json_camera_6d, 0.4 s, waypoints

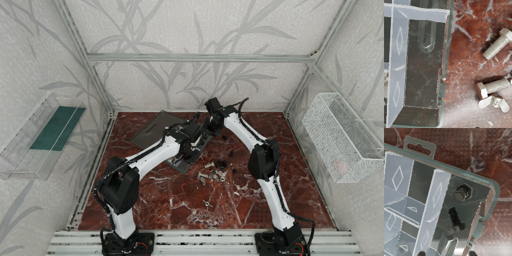R 80 24 993, -26 35 90, 90 42 10, 32. L -13 144 869, 15 41 90, 90 32 -29, 41. Camera 886, 0 -63 -77
{"right": {"position": [0.080, 0.024, 0.993], "rotation": [0.339, -0.841, 0.421, 0.904, 0.416, 0.103], "gripper": 0.032}, "left": {"position": [-0.013, 0.144, 0.869], "rotation": [0.411, -0.852, 0.324, 0.900, 0.322, -0.294], "gripper": 0.041}}

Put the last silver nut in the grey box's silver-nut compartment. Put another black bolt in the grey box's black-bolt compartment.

{"right": {"position": [0.182, 0.004, 1.011], "rotation": [-0.460, -0.868, 0.186, 0.835, -0.352, 0.422], "gripper": 0.045}, "left": {"position": [0.116, 0.187, 0.854], "rotation": [0.905, -0.406, 0.124, 0.399, 0.714, -0.576], "gripper": 0.041}}
